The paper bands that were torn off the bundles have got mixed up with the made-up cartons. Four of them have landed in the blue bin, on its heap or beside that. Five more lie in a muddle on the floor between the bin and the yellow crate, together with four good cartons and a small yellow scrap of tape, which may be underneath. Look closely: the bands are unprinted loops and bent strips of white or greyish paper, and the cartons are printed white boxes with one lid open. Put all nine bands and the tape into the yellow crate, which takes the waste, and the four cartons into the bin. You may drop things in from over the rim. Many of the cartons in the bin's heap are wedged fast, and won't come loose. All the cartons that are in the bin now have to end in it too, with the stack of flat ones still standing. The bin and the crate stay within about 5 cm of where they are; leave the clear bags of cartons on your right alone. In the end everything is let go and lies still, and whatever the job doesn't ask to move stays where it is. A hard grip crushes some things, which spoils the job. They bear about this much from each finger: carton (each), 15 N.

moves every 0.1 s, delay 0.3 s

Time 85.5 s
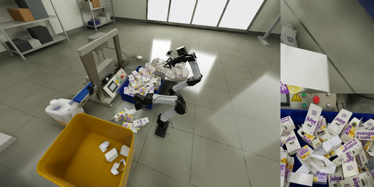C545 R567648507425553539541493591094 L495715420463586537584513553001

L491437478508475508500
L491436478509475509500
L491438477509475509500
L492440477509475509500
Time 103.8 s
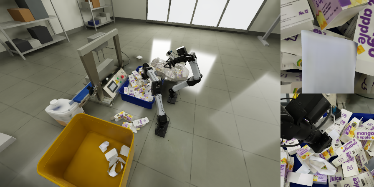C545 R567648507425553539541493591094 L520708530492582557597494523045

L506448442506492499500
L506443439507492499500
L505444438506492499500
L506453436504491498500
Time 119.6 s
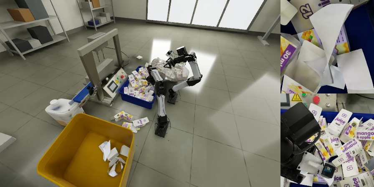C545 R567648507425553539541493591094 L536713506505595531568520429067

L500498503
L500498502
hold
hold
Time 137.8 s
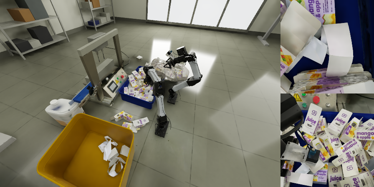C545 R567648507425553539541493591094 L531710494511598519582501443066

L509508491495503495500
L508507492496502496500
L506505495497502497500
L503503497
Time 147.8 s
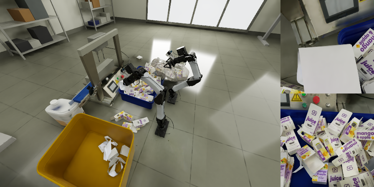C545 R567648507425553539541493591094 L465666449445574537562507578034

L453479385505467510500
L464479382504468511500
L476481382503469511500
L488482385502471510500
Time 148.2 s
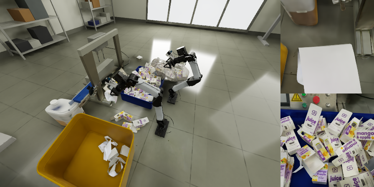C545 R567648507425553539541493591094 L442663412429569515524505597034

L497482392501473510500
L504482401500476510500
L510484413500479509500
L513485425499482508500
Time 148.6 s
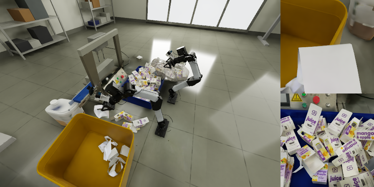C545 R567648507425553539541493591094 L434659371423563488486502599034

L512485440499486507500
L509487456499490506500
L504489473499494505500
L500492488499498503500
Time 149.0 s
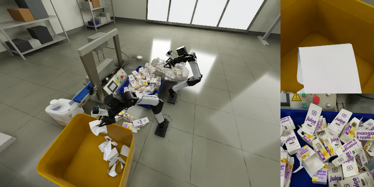C545 R567648507425553539541493591094 L438657340425558468461500592034

L497493497499500503500
L497494500
L497495500
L498495500
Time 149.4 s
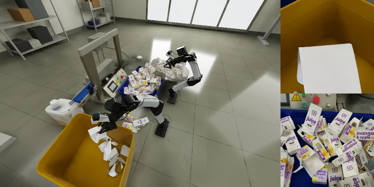C545 R567648507425553539541493591094 L441655331426556462454499589034

L498495501
L498495501
L499495501
L499497501
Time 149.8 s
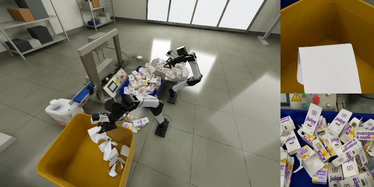C545 R567648507425553539541493591094 L440655331426556462454499589034

L500497501
L500498500
hold
hold
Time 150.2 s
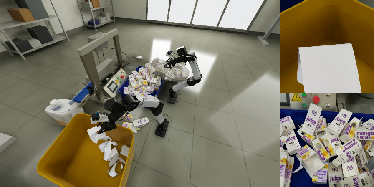C545 R567648507425553539541493591094 L440654331426555462454499589034

hold
hold
hold
hold
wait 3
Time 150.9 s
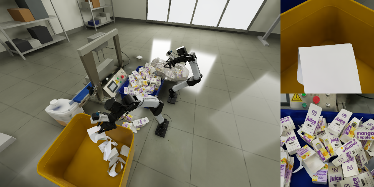C545 R567648507425553539541493591094 L440654331425554462454499589034

L500501500500500500522
L500501500500500500522
L500501500500500499512
hold
hold
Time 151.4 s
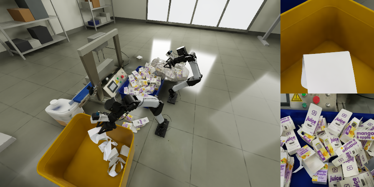C545 R567648507425553539541493591094 L440654331425554462454499589049

L500505500
L500507500
L500507500
L500506500
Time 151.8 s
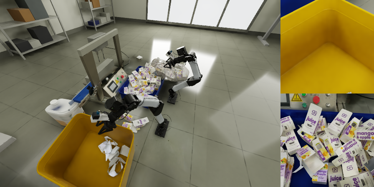C545 R567648507425553539541493591094 L440652331424553461454499589055

L500505500
L500503500
hold
hold
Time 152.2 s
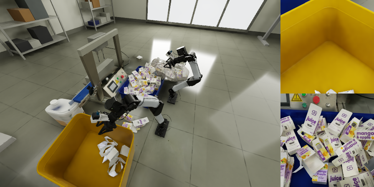C545 R567648507425553539541493591094 L440653331425554462454499589055

hold
hold
hold
L498501503
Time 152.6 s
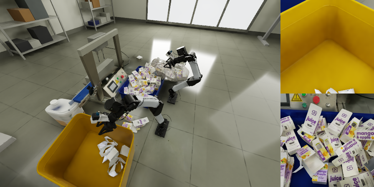C545 R567648507425553539541493591094 L440654331425555462454499589055

L493504512501503499500
L487508525501506498500
L480515542502510496500
L475522559503514494500
L474525573504517492500
L477526586504519491500
L481531598504521490500
L487538609504523487500
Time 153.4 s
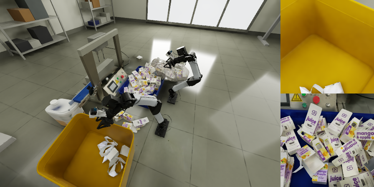C545 R567648507425553539541493591094 L433659346424559473466499594055

L498543616503525485500
L509539622501526485500
L522543624500527484500
L536543625499528483500
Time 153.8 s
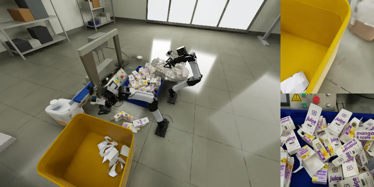C545 R567648507425553539541493591094 L427668381427568495492499600055

L550546622497528482500
L563545616495528483500
L574545608493528483500
L584544596491528484500
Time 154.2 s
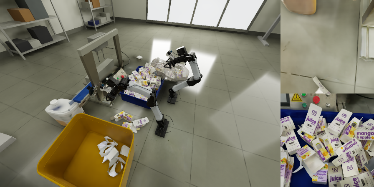C545 R567648507425553539541493591094 L435680425441578518527498596055

L590540583490527485500
L595539569488525487500
L596537556487524488500
L595535543487523489500
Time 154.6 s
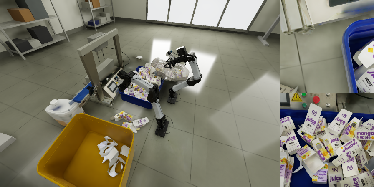C545 R567648507425553539541493591094 L461693464463588530560498580055

L589532530486521491500
L583529519486519493500
L574526510487516494500
L563523502488514496500
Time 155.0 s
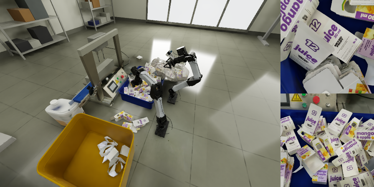C545 R567648507425553539541493591094 L495703485482594530582498557055

L551520497489511497500
L538515494491507498500
L523510492493504499500
L510507491494500499500
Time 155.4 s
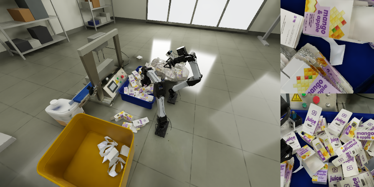C545 R567648507425553539541493591094 L520710492493597523593498537055

L502505490495499500500
L501504490495498500500
L500504491495498500500
L500504491495499500500
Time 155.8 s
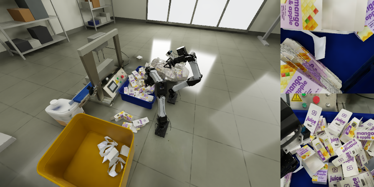C545 R567648507425553539541493591094 L528712492495598520595498531055

L500504492496499500500
L500503493497499500500
L500502495
L500502496
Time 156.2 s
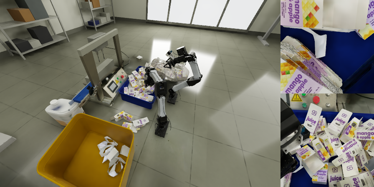C545 R567648507425553539541493591094 L528712491495598518595498532055

L500501498
hold
hold
hold
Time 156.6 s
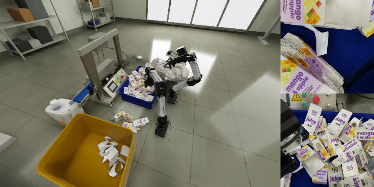C545 R567648507425553539541493591094 L528713490495598517594499533055

L499514503499501505483
L499528506498503510483
L498528507498503511491
L497527515501504513500
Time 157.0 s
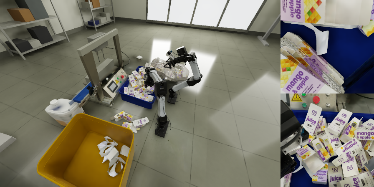C545 R567648507425553539541493591094 L528713490495599516594500533051

L493529520503504515500
L492528517502503514500
L492532517501504514500
L492531519502504515500
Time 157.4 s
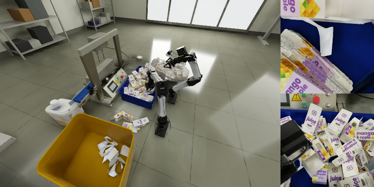C545 R567648507425553539541493591094 L529724489486599510595510529039

L492528518502504514500
L491525516502503510500
L489520515503502507500
L489516512504502505500
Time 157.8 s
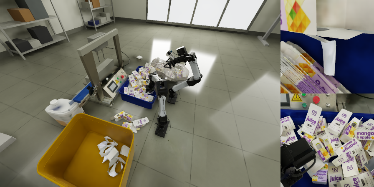C545 R567648507425553539541493591094 L528735491475596508594522526039

L490514510503502503500
L491512509502502502500
L491511509502501502500
L491511507
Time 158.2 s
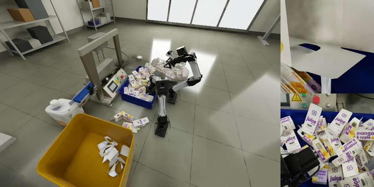C545 R567648507425553539541493591094 L527741493470595509593527524039

L492511506
L492510505
L493509505
L494506505501502501462
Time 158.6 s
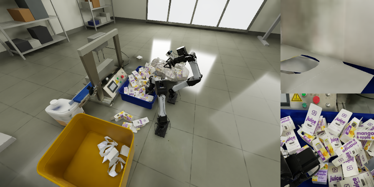C545 R567648507425553539541493591094 L526744494469595510593528524039

L495504504501502501462
L495503504500502501484
L498504505
L498503505
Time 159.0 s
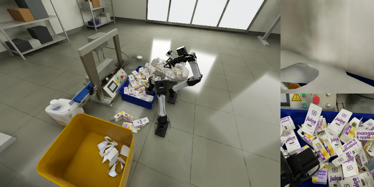C545 R567648507425553539541493591094 L525746495468594511593528525008

L498502505
L499502505
L499502505
L499502505
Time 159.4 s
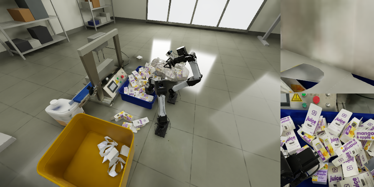C545 R567648507425553539541493591094 L524747494468594510593529524000

L499502505
L499501505
L499501504
L499501504
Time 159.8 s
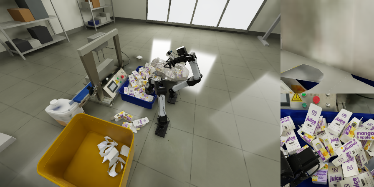C545 R567648507425553539541493591094 L524747494468594510593529522000

L499501504
L499501504
L499501504
L499501504
L499501504
L499501504
L503491499
L507481494501501500500
L511462492500502500500
L515442490500503500500
L517421489501504500500
L514430488502503501500
L515425485502503501500
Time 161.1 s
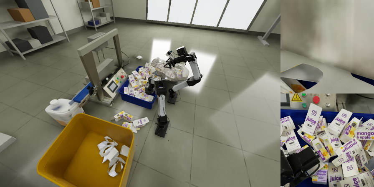C545 R567648507425553539541493591094 L524746494469594509593529522000

L514424480504501499500
L514417475506499497500
L512434472504498497500
L511434469509496495500
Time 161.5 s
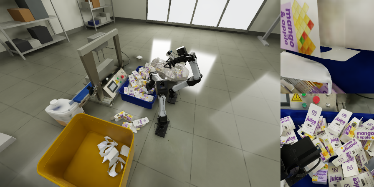C545 R567648507425553539541493591094 L526728496470594514594527520000

L510436466512494493500
L508432464517492491500
L505426465521490490500
L505425466523490489500
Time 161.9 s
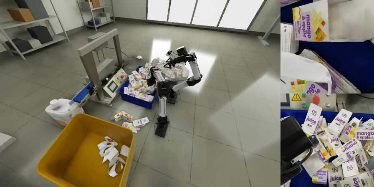C545 R567648507425553539541493591094 L529710494473594523595522522000

L507429467522491489500
L508432469522492489500
L509432469523492489500
L510449473517494492500
